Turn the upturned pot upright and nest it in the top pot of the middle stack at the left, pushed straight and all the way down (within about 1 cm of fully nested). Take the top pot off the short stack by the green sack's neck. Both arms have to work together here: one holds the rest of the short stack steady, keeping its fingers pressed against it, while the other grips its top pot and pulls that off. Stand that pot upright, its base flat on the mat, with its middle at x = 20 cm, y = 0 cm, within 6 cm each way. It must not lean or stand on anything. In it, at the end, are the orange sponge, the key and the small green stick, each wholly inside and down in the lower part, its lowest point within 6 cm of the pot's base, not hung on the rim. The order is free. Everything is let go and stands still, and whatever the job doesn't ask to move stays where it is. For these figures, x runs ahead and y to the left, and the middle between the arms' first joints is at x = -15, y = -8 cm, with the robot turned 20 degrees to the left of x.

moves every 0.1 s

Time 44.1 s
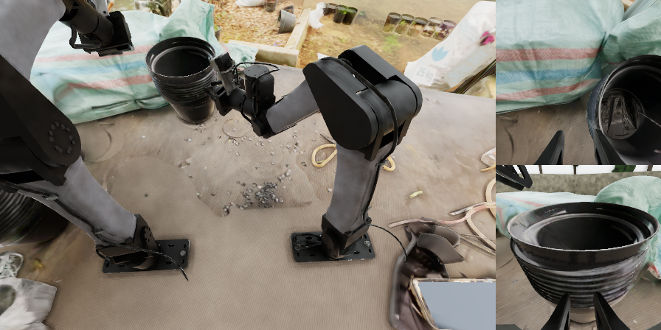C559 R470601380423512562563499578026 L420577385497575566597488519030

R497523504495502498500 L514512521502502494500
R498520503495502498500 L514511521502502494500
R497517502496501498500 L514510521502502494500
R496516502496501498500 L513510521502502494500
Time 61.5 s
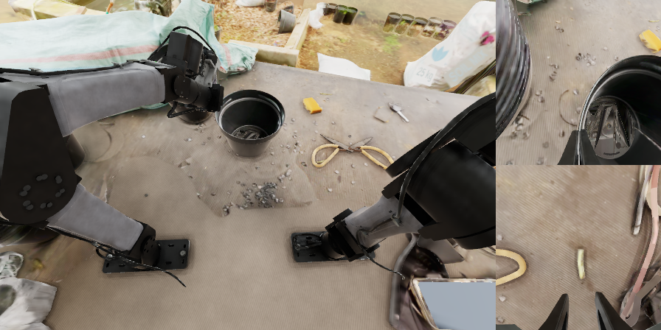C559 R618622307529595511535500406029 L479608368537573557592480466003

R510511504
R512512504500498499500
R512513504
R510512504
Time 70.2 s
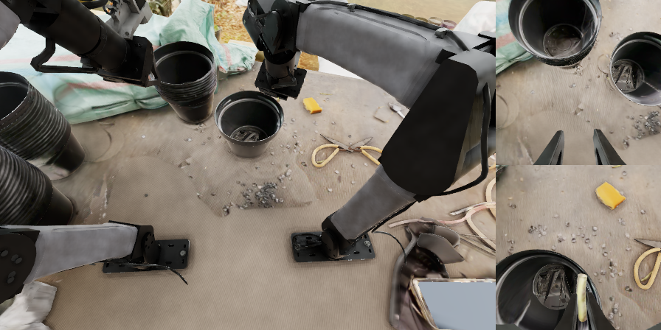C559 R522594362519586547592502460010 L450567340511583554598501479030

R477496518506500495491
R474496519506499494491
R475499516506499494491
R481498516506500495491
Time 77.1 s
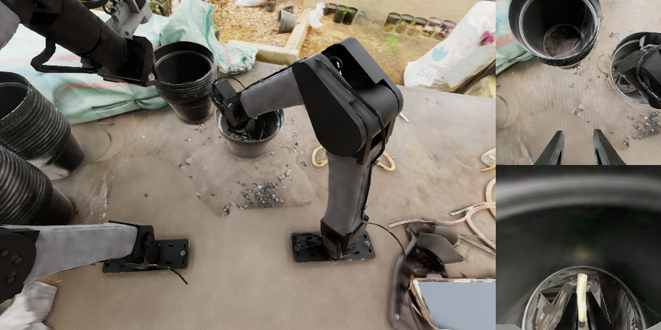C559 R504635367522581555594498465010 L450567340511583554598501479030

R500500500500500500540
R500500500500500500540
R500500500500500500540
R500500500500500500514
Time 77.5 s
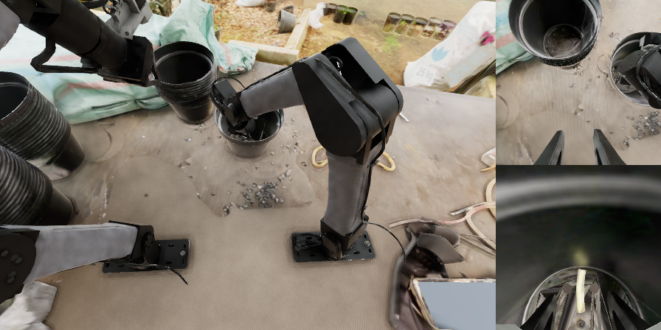C559 R504635367522581555594498465057 L450567340511583554598501479030

R500500500500500500507
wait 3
R500499500
R500498500
R500486500
R500474500
R500452500
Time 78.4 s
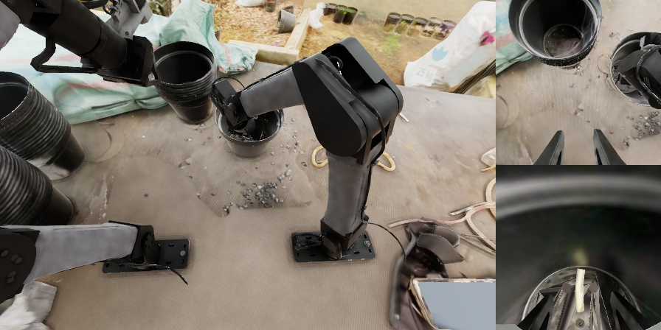C559 R505634367523581554594497465061 L450567340511583554598501479030

R499430502
R500413502
R503409499
R522426499498499500500
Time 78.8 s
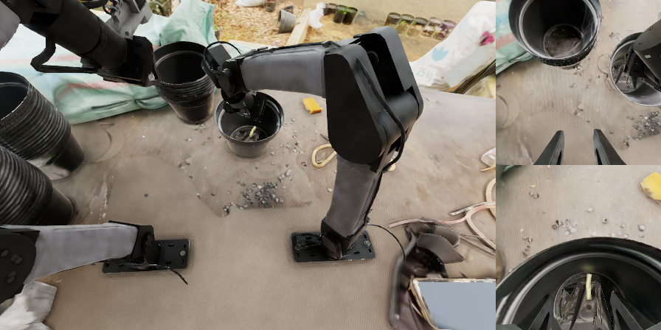C559 R502612371520579558594501466061 L450567340511583554598501479030

R540443501496499499500
R551463502494498499500
R552472505495497501500
R543475506496494503500
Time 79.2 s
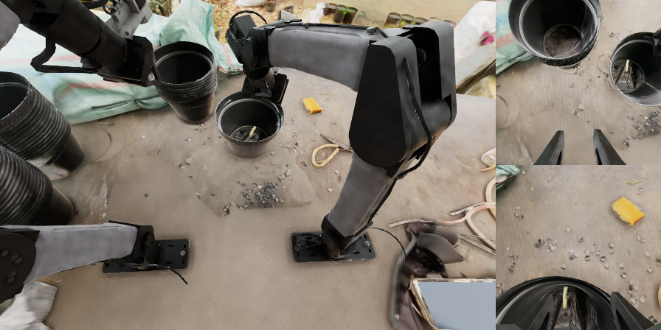C559 R517603374524580554593497463061 L450567340511583554598501479030

R525481500497493504500
R525487499497493504500
R528491500497493504500
R534490503498493505500
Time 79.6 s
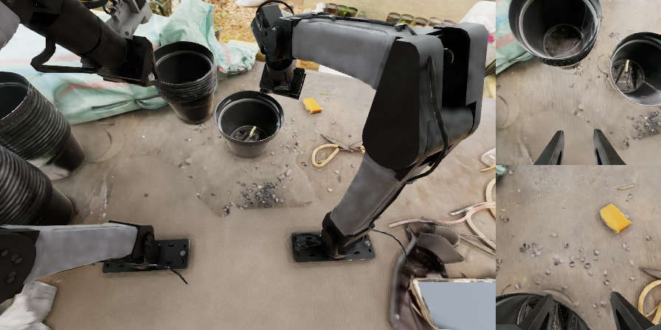C559 R528602376523583551594495466061 L450567340511583554598501479030

R526486505501494505500
R523485506503493506500
R523486508503492506500
R530487510503492506500
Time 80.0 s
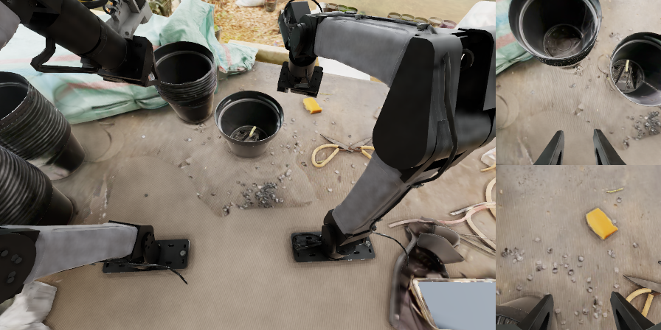C559 R540603378521585549595495468061 L450567340511583554598501479030

R524486509504494505500
R522487508505493505500
R523487509505492505500
R529488511505491506500
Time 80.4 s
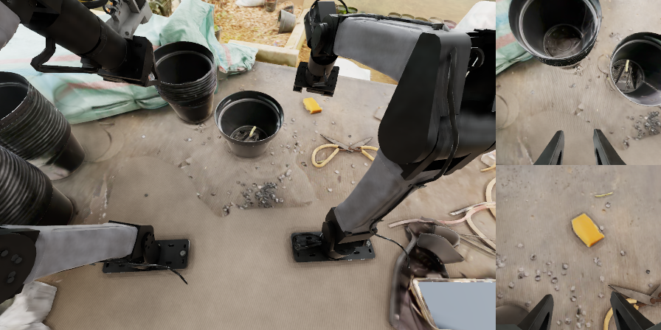C559 R549604379520586547595494471061 L450567340511583554598501479030

R523485510506493505500
R522488509506492505500
R522491510506491505500
R529493511506491505500
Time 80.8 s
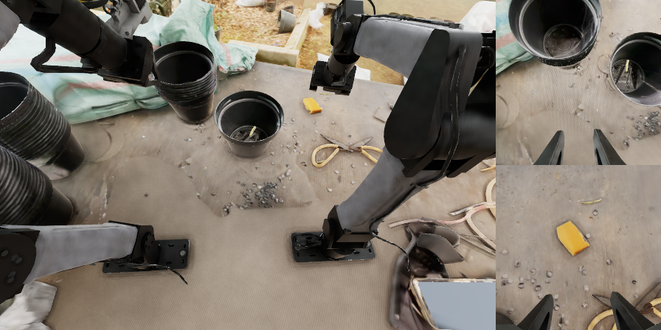C559 R562604381517586548596496473061 L450567340511583554598501479030

R523492510506494504500
R521495511505492504500
R522499512505491504500
R529503514505491504500
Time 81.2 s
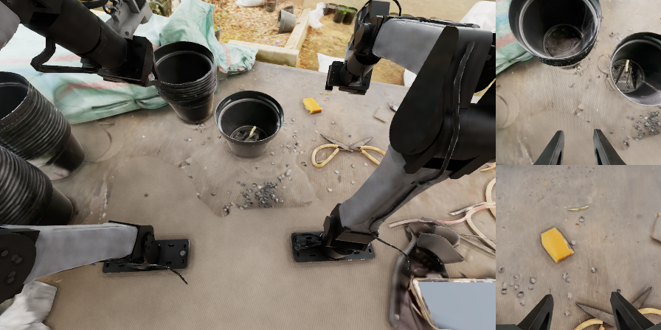C559 R573605382515586550597497476061 L450567340511583554598501479030

R524500512505493504500
R523499513506492504500
R523497515507491504500
R531498517508491504500
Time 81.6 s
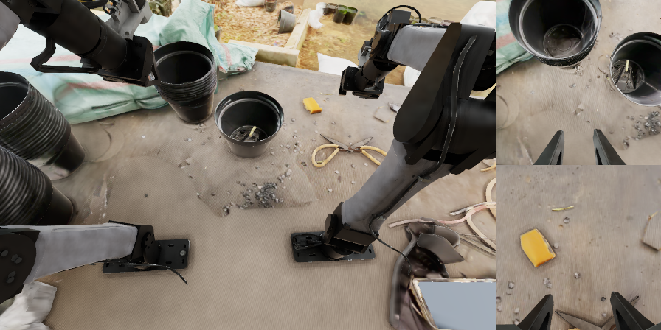C559 R583610382513586549598498478061 L450567340511583554598501479030

R525494516508493503500
R525490518509493503500
R526486520511491502500
R534488522511491503500
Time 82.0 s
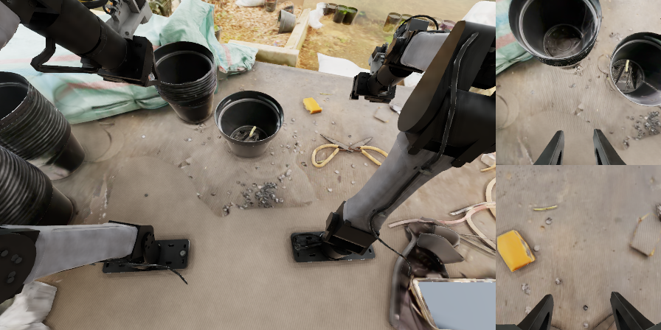C559 R593613383511587549598499481061 L450567340511583554598501479030

R528489518510493502500
R528490517510493502500
R527490517511491502500
R534491519512491502500
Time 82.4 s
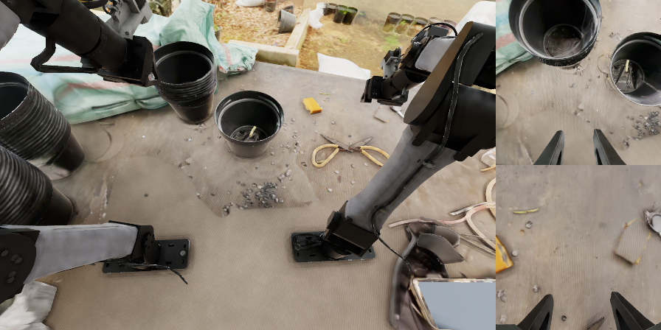C559 R604616384509586551599500483061 L450567340511583554598501479030

R528489516511493502500
R529489515511493502500
R529489517512492501500
R536491518513491501500
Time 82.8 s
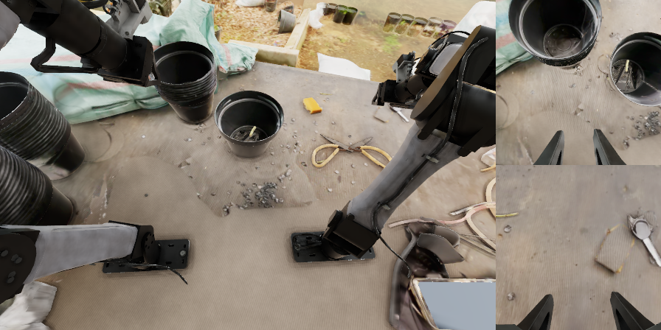C559 R613618385507585553599501485061 L450567340511583554598501479030

R527491514511493501500
R529491513511493501500
R530490515512492501500
R537492516513491501500
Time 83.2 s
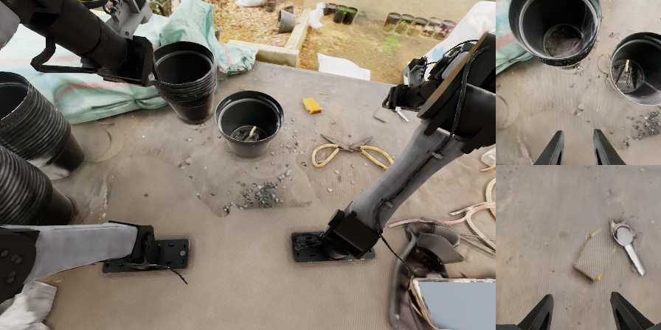C559 R626622386506582556599501488061 L450567340511583554598501479030

R527492512512492501500
R528494509512492501500
R529492512512491500500
R536493515514491500500
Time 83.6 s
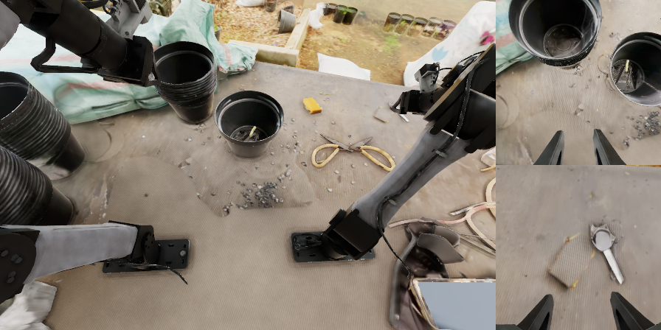C559 R637625386505580560600501491061 L450567340511583554598501479030

R527492512512493501500
R521497507511493501500
R514498509510493501500
R513499512510493501500
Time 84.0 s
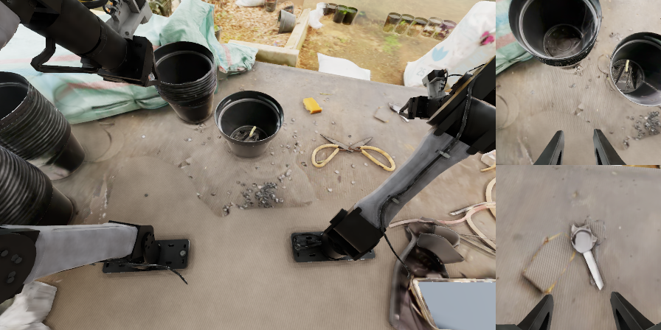C559 R644630385503578562600501493061 L450567340511583554598501479030

R513498512510494501500
R513494511511494500500
R509492510511495500500
R506491511510495500500
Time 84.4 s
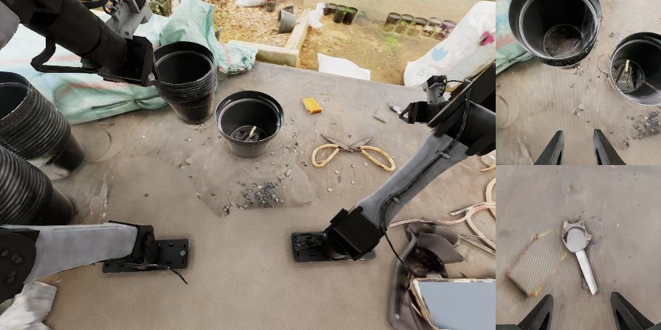C559 R647634385502577563600501495061 L450567340511583554598501479030

R504491511510496500500
R502495510509496501500
R501496510508496501500
R500498508508496502500
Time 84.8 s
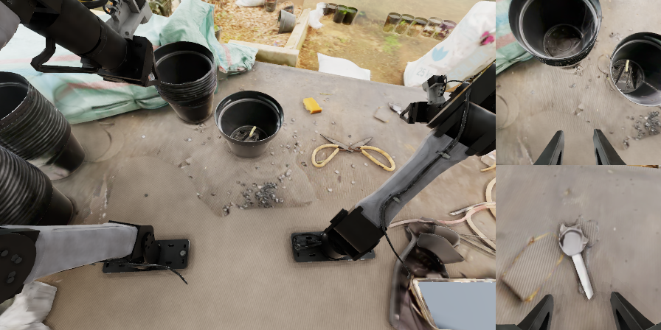C559 R648634386503576565600499495061 L450567340511583554598501479030

R499498507507496503500
R498496507507496503500
R498495506507496503500
R498493506507497503500
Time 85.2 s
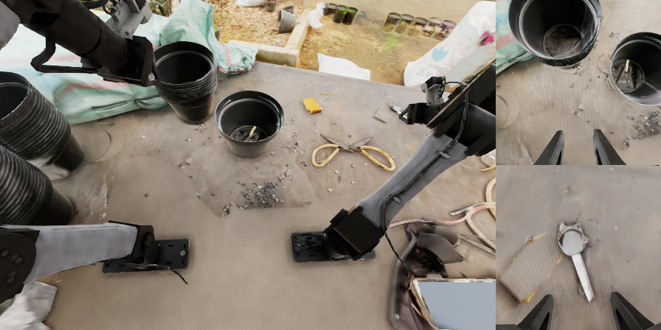C559 R648635387503576565600500496061 L450567340511583554598501479030

R498493506507497503500
R498493506507497503500
R498494505506497503500
R498496504505498502500
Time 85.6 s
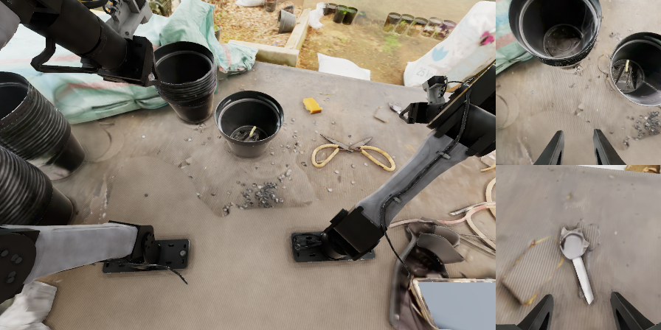C559 R648634387502574567600501497061 L450567340511583554598501479030

R498497503503498502500
R498497503
R499499501
hold
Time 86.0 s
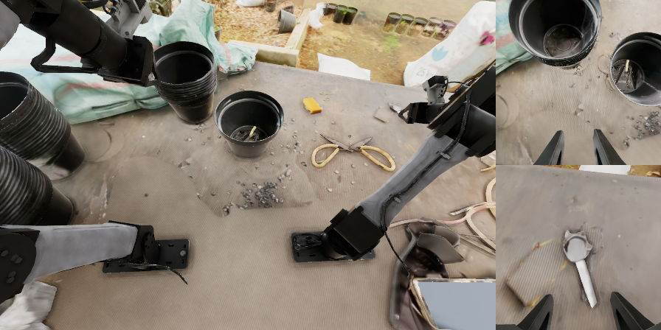C559 R647634388499572570600503499061 L450567340511583554598501479030

R501498500
R501497500
R502497500
R502497500
hold
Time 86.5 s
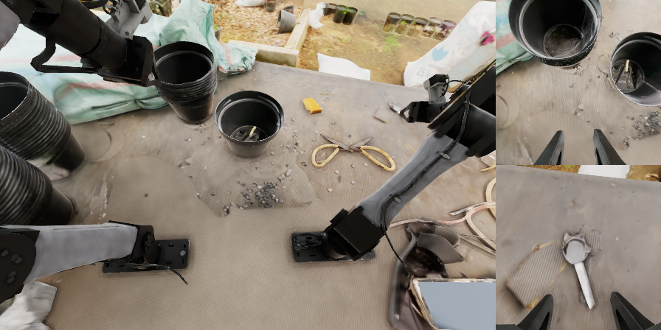C559 R648633389499571570600502499061 L450567340511583554598501479030

hold
R499503498
R499503498
R499502498
R499502499
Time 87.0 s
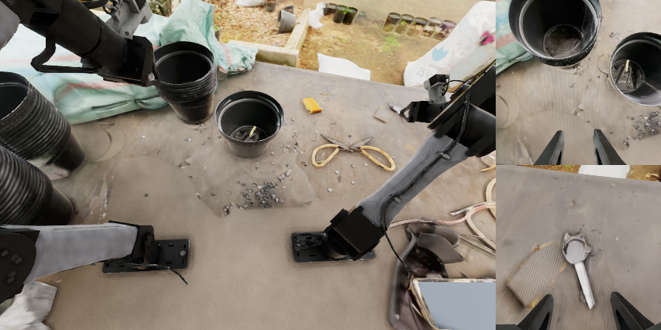C559 R648633389499571570600502499061 L450567340511583554598501479030

R500502499
hold
hold
hold
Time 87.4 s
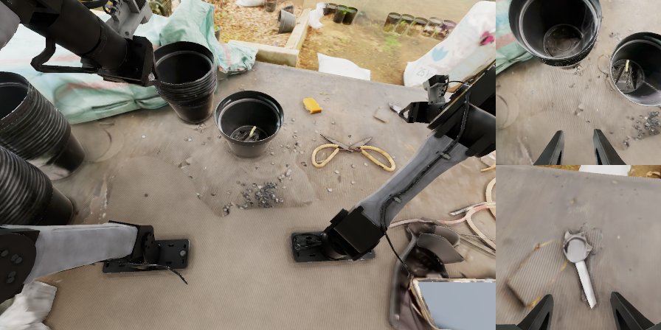C559 R648634388499572570600503499061 L450567340511583554598501479030

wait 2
R500497509500500499507
R499495518500501499507
R498495531
R494497537
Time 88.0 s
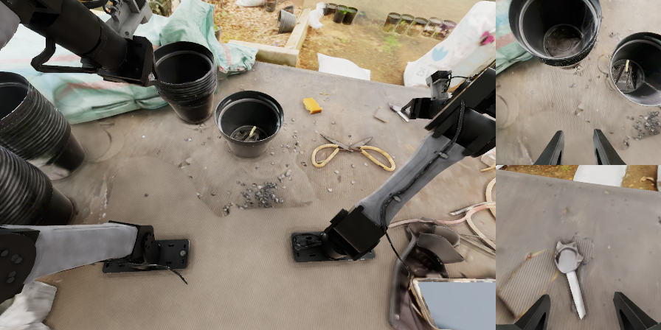C559 R651631393502571571600499498067 L450567340511583554598501479030

R489501532
R487513522498502504500
R491520512497503504500
R496522510498503503500
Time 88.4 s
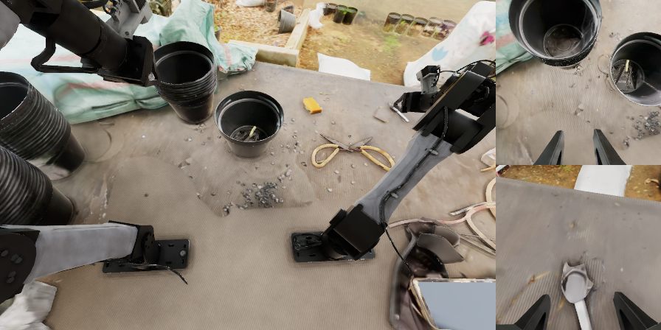C559 R648635400500572570600501499067 L450567340511583554598501479030

R498518510499503502500
R498512509
R498507510
R498504510
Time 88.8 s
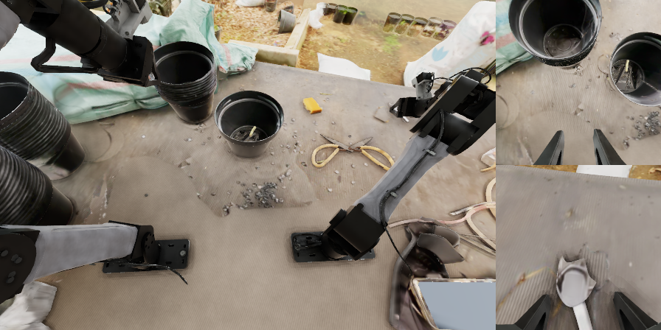C559 R648640400499574568600503498067 L450567340511583554598501479030

R499505510503501499500
R499506510503501498500
R498508510
R497508508
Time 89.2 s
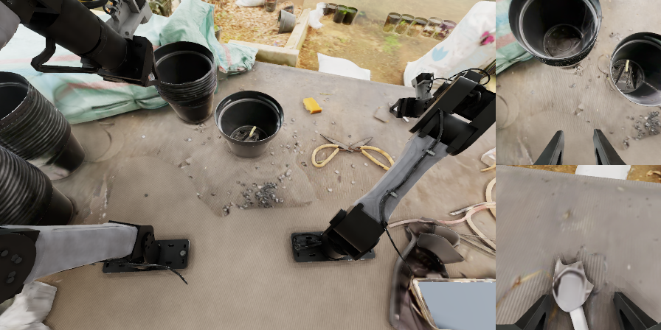C559 R649641401500573569600502498067 L450567340511583554598501479030

R496508507
R495508506
R494509506
R494509505
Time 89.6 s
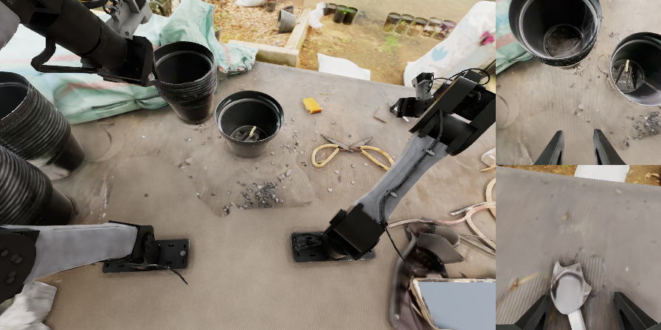C559 R649641402501572569600501497067 L450567340511583554598501479030

R494509505
R494508504
R495508501
R495508499
